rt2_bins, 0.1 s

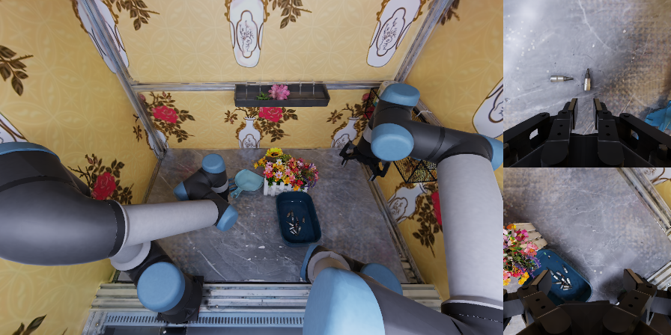R 329 -310 317, -1 -1 -100, -67 -74 1, 85. L 345 178 65, 1 0 -100, 84 54 1, 20. Camera -120 36 880, 64 2 -77, 1 -100 -2

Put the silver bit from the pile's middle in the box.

0 128 128 128 128 128 128 0 128 128 128 128 128 128 195
